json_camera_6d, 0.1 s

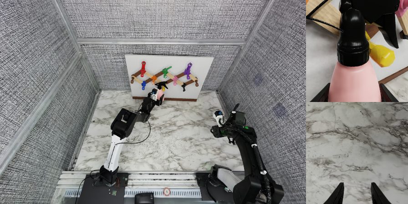R 394 179 804, -9 18 98, 98 -13 12, 42. L 46 -66 1004, 49 -68 54, 87 39 -30, 71. Camera 886, 0 -64 -77
{"right": {"position": [0.394, 0.179, 0.804], "rotation": [-0.148, -0.975, 0.164, 0.985, -0.131, 0.116], "gripper": 0.042}, "left": {"position": [0.046, -0.066, 1.004], "rotation": [0.010, -0.616, -0.788, 0.869, 0.395, -0.297], "gripper": 0.071}}

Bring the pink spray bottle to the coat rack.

{"right": {"position": [0.393, 0.179, 0.804], "rotation": [-0.148, -0.975, 0.164, 0.985, -0.130, 0.116], "gripper": 0.042}, "left": {"position": [0.047, -0.071, 1.010], "rotation": [0.015, -0.622, -0.783, 0.868, 0.396, -0.298], "gripper": 0.064}}
